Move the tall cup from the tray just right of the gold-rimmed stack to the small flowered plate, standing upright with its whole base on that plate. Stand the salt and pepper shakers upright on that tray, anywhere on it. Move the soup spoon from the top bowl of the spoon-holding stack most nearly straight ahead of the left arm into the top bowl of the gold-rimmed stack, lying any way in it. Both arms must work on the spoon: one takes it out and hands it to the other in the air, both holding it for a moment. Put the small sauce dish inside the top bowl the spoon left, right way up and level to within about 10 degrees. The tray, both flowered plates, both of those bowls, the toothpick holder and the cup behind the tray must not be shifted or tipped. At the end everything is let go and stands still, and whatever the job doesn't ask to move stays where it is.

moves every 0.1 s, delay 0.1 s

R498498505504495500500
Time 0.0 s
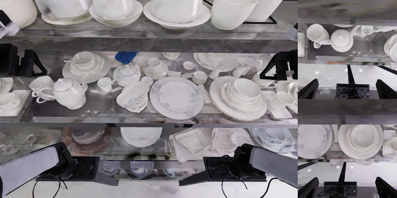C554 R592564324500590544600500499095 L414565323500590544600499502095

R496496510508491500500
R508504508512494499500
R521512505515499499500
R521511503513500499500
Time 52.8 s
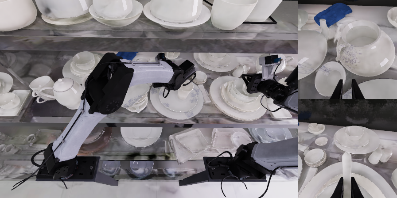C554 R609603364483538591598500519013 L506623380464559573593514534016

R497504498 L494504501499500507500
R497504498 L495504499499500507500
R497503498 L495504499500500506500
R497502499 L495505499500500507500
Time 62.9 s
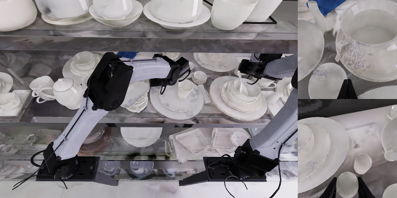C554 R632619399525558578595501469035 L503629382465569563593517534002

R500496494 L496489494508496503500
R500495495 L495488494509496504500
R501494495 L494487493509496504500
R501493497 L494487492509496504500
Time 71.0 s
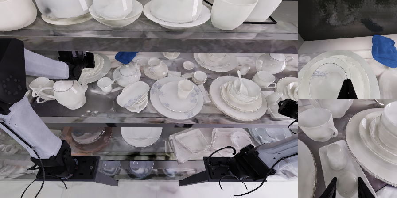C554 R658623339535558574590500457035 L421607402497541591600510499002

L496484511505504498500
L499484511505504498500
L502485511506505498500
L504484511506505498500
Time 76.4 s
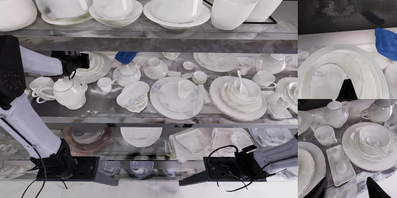C554 R658597325534558574591500458066 L415611403503549587600506493002

R499497498
hold
hold
hold
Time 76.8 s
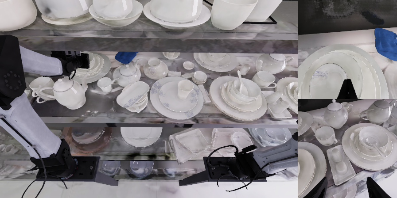C554 R658596325534558574591500458066 L415611403503549587600505493002

hold
hold
L500499500500500500514
L500499500500500500510
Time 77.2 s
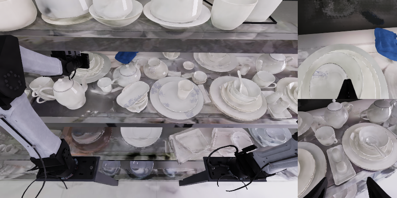C554 R657596325534558574591500458066 L415611403503549587600505493004

L500499500500500500506
hold
hold
hold
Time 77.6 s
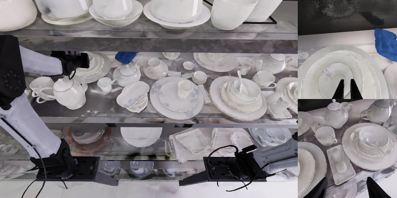C554 R657596325534558574591500458066 L415611403503549587600505493012

hold
L497495502502498500500
L494489504505496499500
L499472507513494499500
L503456509520493500500
L514457505523495500500
L524464498522497500500
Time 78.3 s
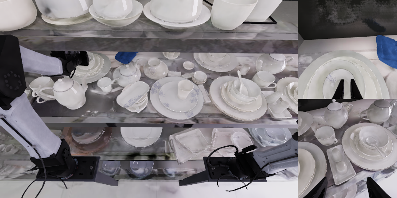C554 R657596325534558574591500458066 L415606405500541591600506498012

L524474491518499499506
L518479488515498499506
L510477487514497499508
L506476485514496499505
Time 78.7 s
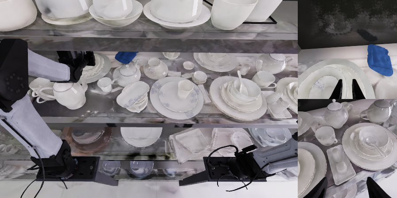C554 R657596325534558574591500458066 L423602403501528596600506497020

L505476483512497499506
L508479481511498499500
L508480479510498499506
L507483478509498499505
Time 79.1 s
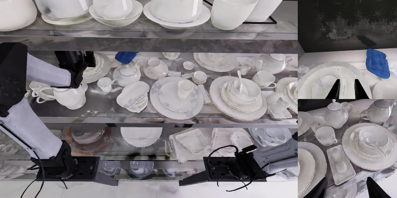C554 R657596325534558574591500458066 L425599400500521598600506499026

L507485476507497499506
L506486476506497499500
L506487474506497499505
L505490474505497499500
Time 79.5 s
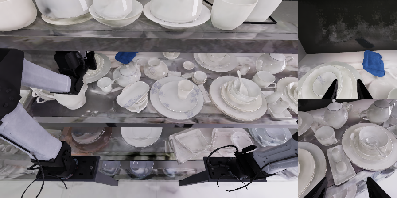C554 R658596325534558574591500458066 L427596394499516599600507499033

L504493473504497499505
L505494472503497499500
L505496471502497498507
L505497470502497498506
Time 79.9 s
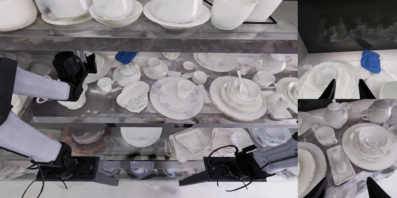C554 R658596325534558574591500458066 L430595385498514599600507501041

L506501469501497498500
L506505468499497497500
L507506468499497497500
L507508468498497497500
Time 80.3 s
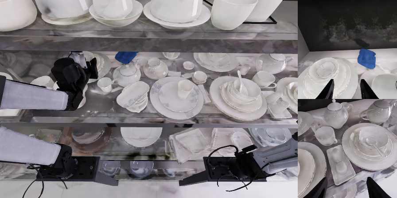C554 R658596325534558574591500458066 L432594378498514599600506501044

L505512470497497497500
L504515472496497498500
L500514480496497498500
L500513482496498498500
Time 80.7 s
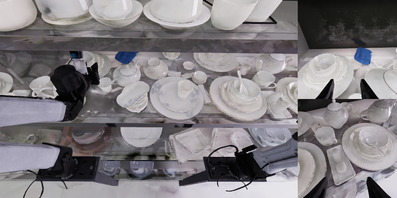C554 R658596325534558574591500458066 L435595370499514599600504501044

L499513483496498498500
L500513483497499499500
L500512484497499499500
L500512485497499499500
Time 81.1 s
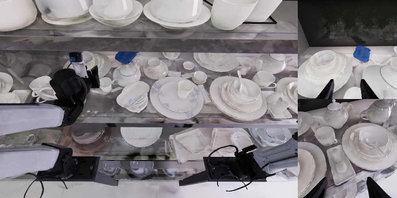C554 R658596325534558574591500458066 L436596366499515599600503501044

L501510485497499499500
L500510488497498499500
L500510489497499499500
L500511489
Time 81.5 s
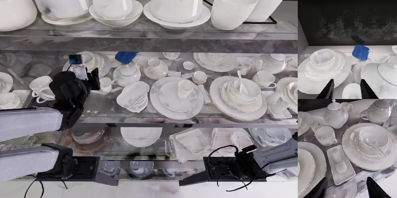C554 R658596325534558574591500458066 L437596364499515599600502500044

L500510489
L500510491
L498510493
L497510493
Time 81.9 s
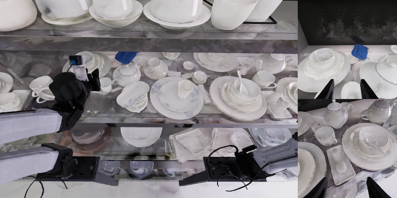C554 R658596325534558574591500458066 L438596363500516599600501500044

L498510493
L498510493
L498508495
L498504497
